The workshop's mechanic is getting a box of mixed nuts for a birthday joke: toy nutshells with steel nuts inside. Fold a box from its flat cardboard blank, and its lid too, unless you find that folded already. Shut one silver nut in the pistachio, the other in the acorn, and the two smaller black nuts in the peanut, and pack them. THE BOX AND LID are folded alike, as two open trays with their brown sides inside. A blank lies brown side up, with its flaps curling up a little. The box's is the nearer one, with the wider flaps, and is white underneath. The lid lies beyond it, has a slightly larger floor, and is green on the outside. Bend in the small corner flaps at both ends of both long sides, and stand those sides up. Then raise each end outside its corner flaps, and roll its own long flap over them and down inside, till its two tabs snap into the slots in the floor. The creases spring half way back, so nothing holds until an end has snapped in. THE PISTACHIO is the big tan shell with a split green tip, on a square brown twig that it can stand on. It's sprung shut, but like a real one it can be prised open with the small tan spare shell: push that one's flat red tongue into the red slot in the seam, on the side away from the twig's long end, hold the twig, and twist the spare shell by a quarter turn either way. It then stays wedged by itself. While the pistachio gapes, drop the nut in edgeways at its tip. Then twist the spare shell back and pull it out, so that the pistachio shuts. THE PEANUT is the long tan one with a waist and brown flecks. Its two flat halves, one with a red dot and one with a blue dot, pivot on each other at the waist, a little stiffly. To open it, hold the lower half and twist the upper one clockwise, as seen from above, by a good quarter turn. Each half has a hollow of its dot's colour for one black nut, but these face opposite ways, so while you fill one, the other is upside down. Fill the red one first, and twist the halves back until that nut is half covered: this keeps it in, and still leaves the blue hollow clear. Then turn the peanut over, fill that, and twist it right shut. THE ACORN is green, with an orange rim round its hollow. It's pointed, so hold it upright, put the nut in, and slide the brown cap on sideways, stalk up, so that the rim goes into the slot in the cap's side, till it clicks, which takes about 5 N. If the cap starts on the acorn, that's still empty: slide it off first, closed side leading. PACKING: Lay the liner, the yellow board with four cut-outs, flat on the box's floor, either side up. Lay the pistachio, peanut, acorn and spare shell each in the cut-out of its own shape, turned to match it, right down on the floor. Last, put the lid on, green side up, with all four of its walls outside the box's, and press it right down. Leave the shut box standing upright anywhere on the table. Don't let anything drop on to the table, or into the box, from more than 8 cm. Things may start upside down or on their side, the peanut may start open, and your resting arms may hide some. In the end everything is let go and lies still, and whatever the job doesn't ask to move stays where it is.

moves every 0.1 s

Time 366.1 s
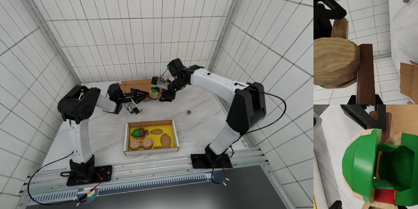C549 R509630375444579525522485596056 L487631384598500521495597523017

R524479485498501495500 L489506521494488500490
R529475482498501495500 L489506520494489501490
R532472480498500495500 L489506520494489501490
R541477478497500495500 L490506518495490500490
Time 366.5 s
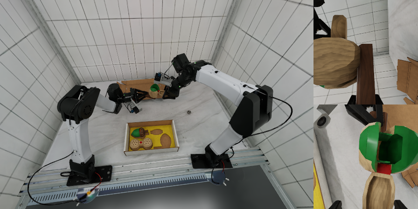C549 R514622373443578526522485596056 L485632386597501524494598520017

R549484477497500494500 L493504515496491500490
R556497481495505492500 L496502510497494500490
R556507483494508491500 L498500508498495500490
R553527488488517489500 L498499507498496500490
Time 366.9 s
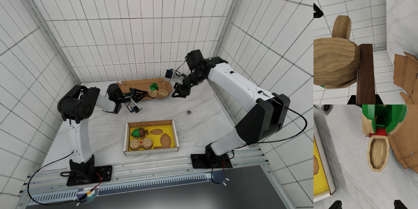C549 R527618371445579528528485595056 L484633388596502528493598518017

R550542492483526487500 L498499506498496500490
R549549498481533486500 L498499506498496500490
R551549502481538485500 L498498506499496500490
R552547506482540485500 L498498505499497500490
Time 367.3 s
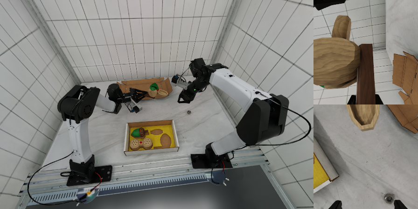C549 R538630370458587527552498585056 L484633388596503528492598517017

R551547508482540485500 L498498505499497500490
R549545507483538485500 L498498505499497500490
R547542505484536485500 L498497505499497499490
R543538503486531485500 L498497505500497499490
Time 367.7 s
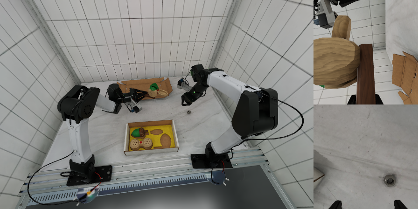C549 R546642372474593524578505563056 L484633388596503528492598517017

R540535501487528486500 L499497505500497499490
R536532499489523487500 L499497505500497500490
R533529497490520488500 L498497505500497500490
R529525495491515489500 L498497505500497500490
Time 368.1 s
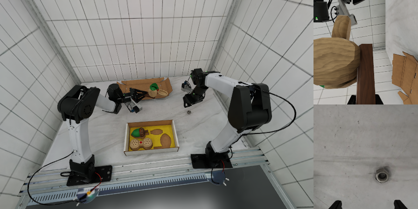C549 R552650374483596521589506545056 L484633388596503528492598517017

R526521495492513489500 L499497505500497500490
R523516493493510490500 L498497505500497500490
R521513492494507490500 L498497505500497500490
R520510491494505491500 L498497505500497500490
